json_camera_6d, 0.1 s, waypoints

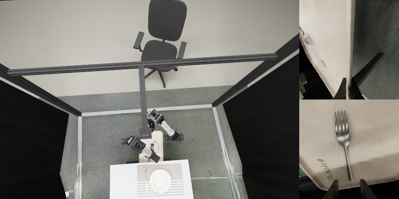R 5 593 1707, -1 36 93, 98 21 -7, 36. L 27 369 1848, 5 89 45, -3 -45 89, 8. Camera 1758, 0 -32 -95
{"right": {"position": [0.005, 0.593, 1.707], "rotation": [0.218, -0.908, 0.358, 0.976, 0.207, -0.068], "gripper": 0.036}, "left": {"position": [0.027, 0.369, 1.848], "rotation": [-0.998, 0.057, 0.001, -0.025, -0.454, 0.891], "gripper": 0.008}}

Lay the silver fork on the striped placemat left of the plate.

{"right": {"position": [-0.003, 0.591, 1.720], "rotation": [0.165, -0.919, 0.357, 0.986, 0.164, -0.034], "gripper": 0.037}, "left": {"position": [0.028, 0.368, 1.848], "rotation": [-0.998, 0.059, -0.009, -0.034, -0.451, 0.892], "gripper": 0.001}}
